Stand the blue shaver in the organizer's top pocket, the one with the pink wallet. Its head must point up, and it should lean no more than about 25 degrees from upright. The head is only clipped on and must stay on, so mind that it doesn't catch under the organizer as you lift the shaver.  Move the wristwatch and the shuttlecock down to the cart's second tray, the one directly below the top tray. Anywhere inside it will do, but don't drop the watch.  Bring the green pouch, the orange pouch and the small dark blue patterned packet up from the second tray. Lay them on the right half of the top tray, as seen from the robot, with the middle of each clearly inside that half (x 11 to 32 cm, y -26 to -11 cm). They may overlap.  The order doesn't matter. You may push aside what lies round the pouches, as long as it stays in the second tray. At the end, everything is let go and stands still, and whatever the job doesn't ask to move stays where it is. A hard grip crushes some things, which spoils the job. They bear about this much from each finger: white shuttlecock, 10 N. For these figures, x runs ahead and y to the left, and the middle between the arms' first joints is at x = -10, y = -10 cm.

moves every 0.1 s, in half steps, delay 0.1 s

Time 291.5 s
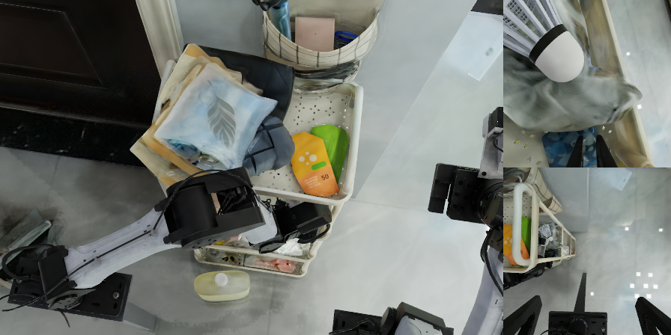C571 R577699307506589545599501485094 L532818325542583537588474460012

L516522500495508495494
L510518500497506494495
L508514499497506494500
L506510499497506494500
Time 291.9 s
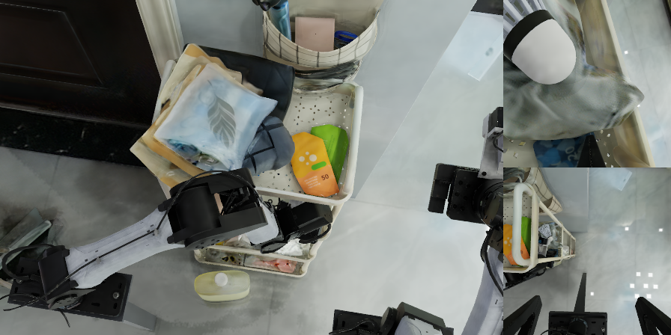C571 R577699307506589545599501485094 L534820325543583536587473459000

L506510499495506497500
L502514498496506499500
L497520496496506499504
L493522495496504501500
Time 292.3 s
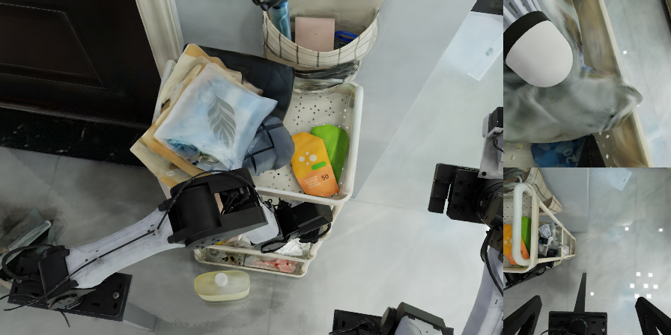C571 R577699307506589545599501485094 L534821325544583535587472459000

L493522493494504501500
L491522493494504503500
L491522493494504503500
L491520491494504503500
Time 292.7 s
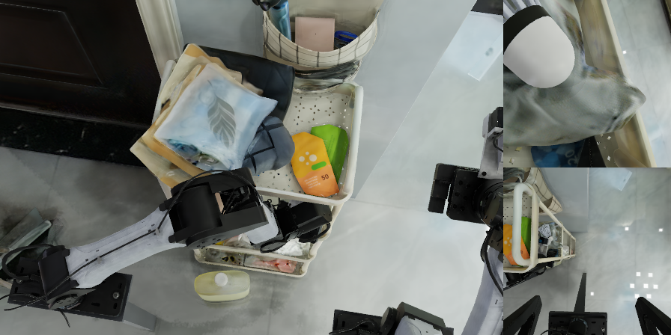C571 R577699307506589545599501485094 L534821325544582535586471459000

L489520492494504503500
L489520492494504503500
L489520492496504503500
L487520492497502505500
L485520492497502507500
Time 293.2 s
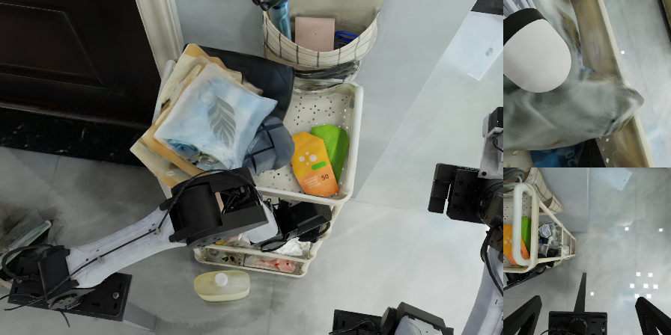C571 R577699307506589545599501485094 L535821325546582535586470458000

L483518493497502507500
L483518493495500507500
L483518493495500507500
L483518493497500507500
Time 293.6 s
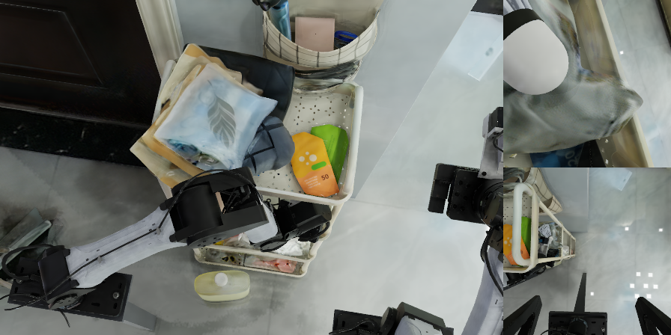C571 R577699307506589545599501485094 L535821325546582535585470458000

L483518493497500509500
L483518493497500509500
L483518493497500509500
L475522494498498510500
L469526495500496512500
L459526496500494516500
L449528496501492520500
L441528497503492522500
L431528499504488526500
L425526502507486529500
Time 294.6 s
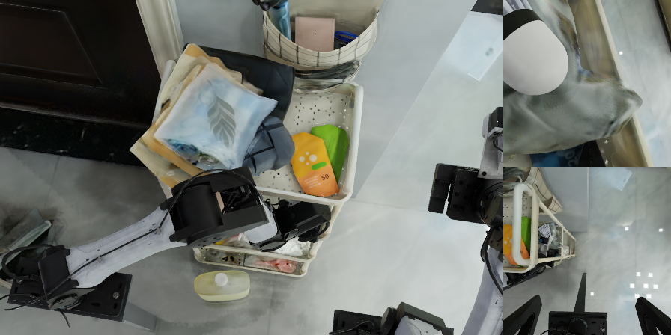C571 R577699307506589545599501485094 L535821325547581535585469457000

L418526505508484535500
L408526508508482539500
L401524512508480541500
L393524515509478543500
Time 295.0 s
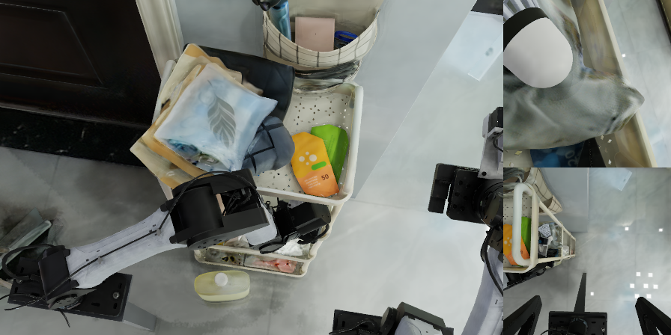C571 R577699307506589545599501485094 L534821326545581538586472458000

L389524517509476543500
L392524519511474543500
L390524519511474543500
L392522519510474541500
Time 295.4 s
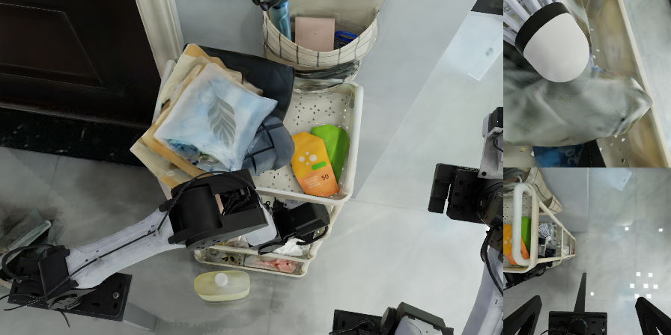C571 R577699307506589545599501485094 L530821327538582543590478462000

L392522521510474541500
L394522519510476539500
L399522516508478537500
L410522508503482534500
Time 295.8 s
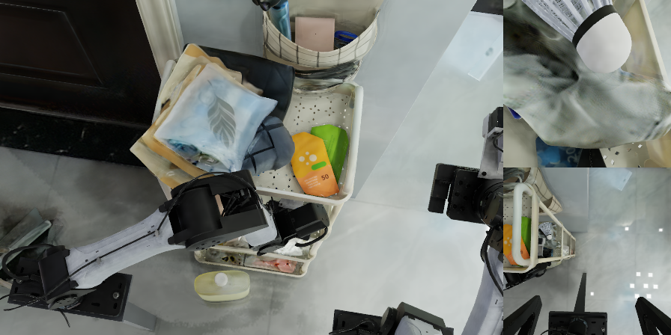C571 R577699307506589545599501485094 L526821329531582549593485467000

L417522503501486530500
L430512503500488524500
L439502501499490520500
L446490502501490518514
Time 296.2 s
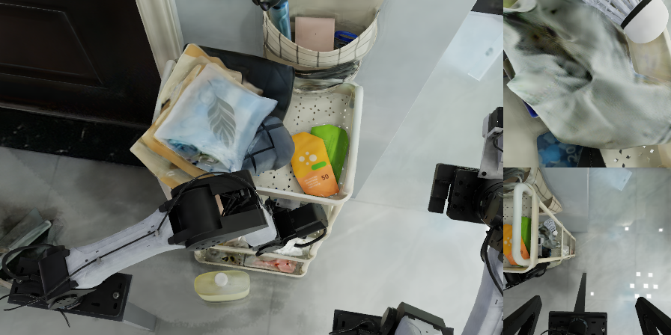C571 R577699307506589545599501485094 L524821331527581552595488470000

L452480501502488516507
L451474500505484517520
L455468499507480517515
L462466500508480513536
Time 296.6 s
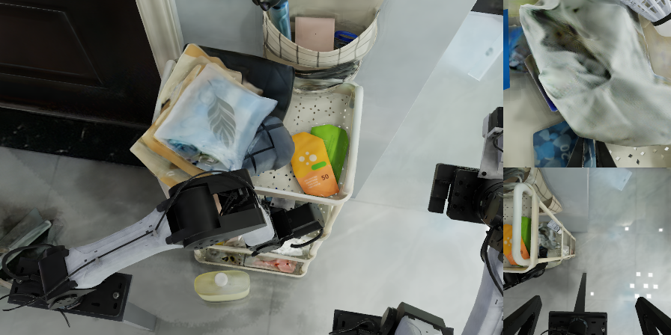C571 R577699307506589545599501485094 L519821331521582553596493473017

L470464501510482511526
L476462500509484507539
L484458500510484502526
L494458503508486499514
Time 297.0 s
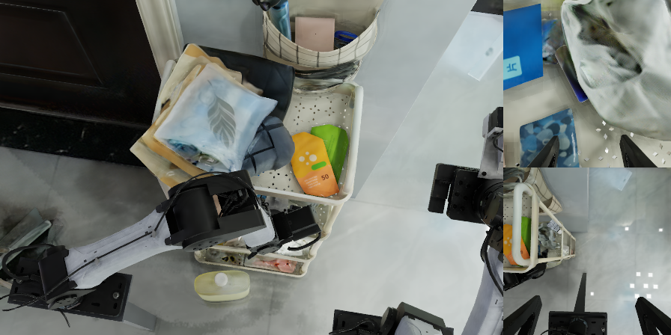C571 R577699307506589545599501485094 L513821330511583555598501479067

L505456505510490496500
L513454508509492493500
L517454507509494493500
L517454507509494493500
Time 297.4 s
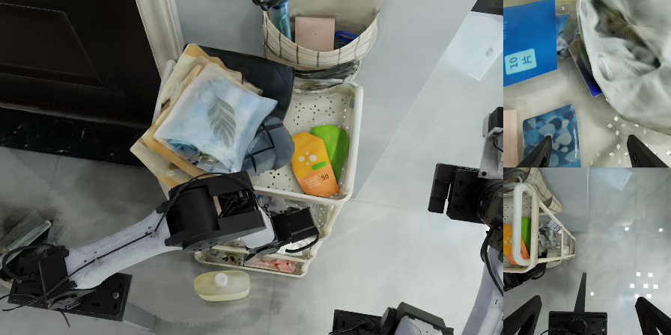C571 R577699307506589545599501485094 L511822330507583555598504482074

L517454507509494493500
L522456509509496493500
L524462510509498491500
L518474511507498493500
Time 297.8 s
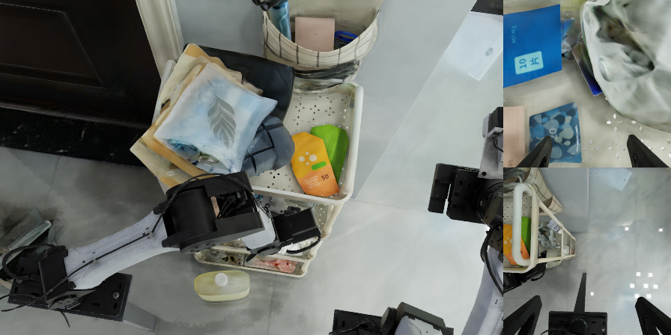C571 R577699307506589545599501485094 L511818329507582557599503484074

L509488509505498495500
L505498503
L504502501
L504502501
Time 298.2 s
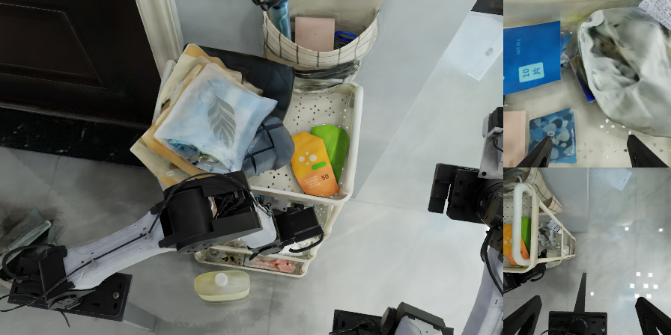C571 R577699307506589545599501485094 L512816331507580559599502485074

L504502499
hold
L500504498
L500504498
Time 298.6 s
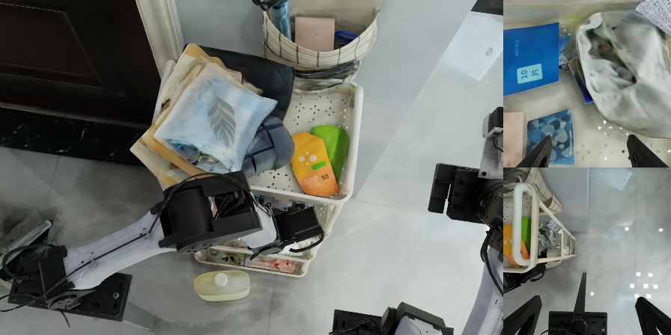C571 R577699307506589545599501485094 L513815331508580559599501485074

L498504498
L498504498
L498504498
L490508498494504501500
L483510497488506502500
L477514495482508503509
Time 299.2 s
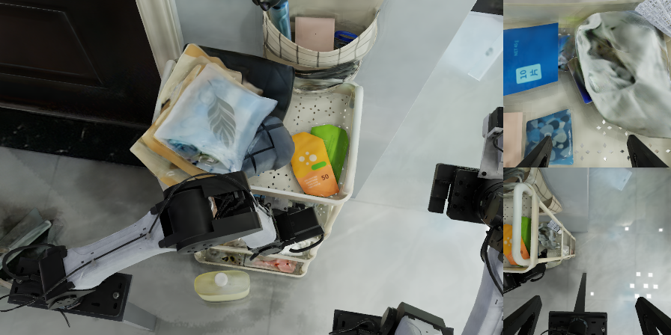C571 R577699307506589545599501485094 L513816330509580559599501484074

L479512495478508499509
L490510502481508497510
L502510502487506496505
L514504500491506495500
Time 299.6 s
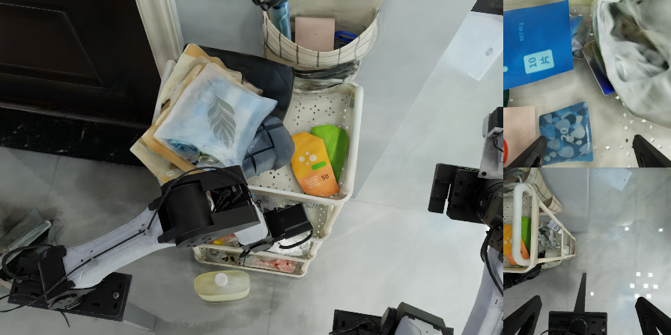C571 R577699307506589545599501485094 L507819330507585553598502483086

L514508500493506495500
L512512500493506497500
L509516503495504497500
L506516501496504499500
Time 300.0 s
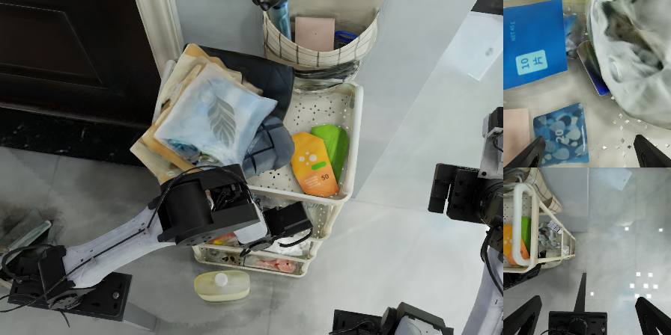C571 R577699307506589545599501485094 L509819330510585552598500481087

L500518500
L496518499494502501500
L494520499494502503500
L493522497492502503500
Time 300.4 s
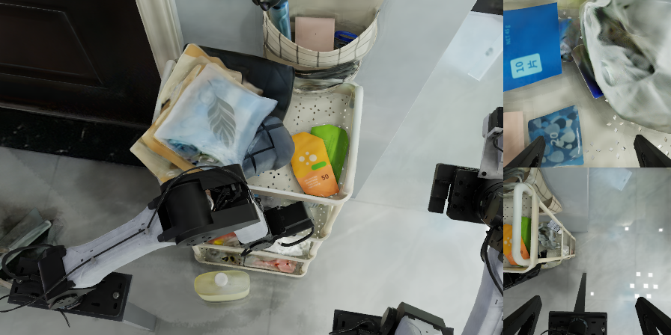C571 R577699307506589545599501485094 L510819330511585552598498481087

L491526495492502503500
L491526493492502503500
L493524493492502503500
L495518495494502501500
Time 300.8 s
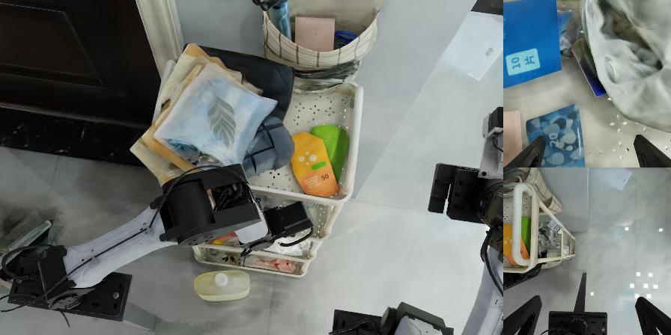C571 R577699307506589545599501485094 L510821330511586551598499481087

L497514496
L496512499
L494512499
L493512497
